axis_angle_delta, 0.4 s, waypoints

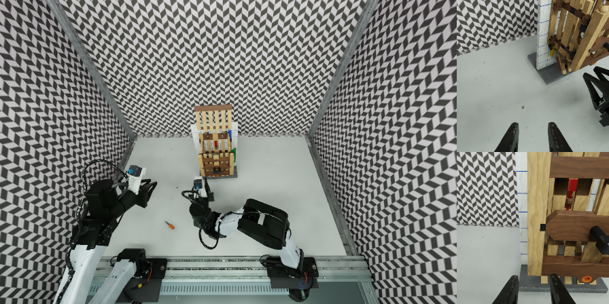R 311 64 173, 100 7 -1, 7 -100 3, 27. L 244 240 270, 82 -36 -44, -41 -91 -2, 25. Camera -113 -59 887, 63 1 -77, 0 -100 -1

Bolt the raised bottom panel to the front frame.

right position: -0.4 0.0 0.7; rotation: 0.90 -0.28 0.32 2.0; gripper: 2.6
left position: 0.0 0.0 0.0; rotation: -0.32 -0.74 -0.59 0.1; gripper: 2.5
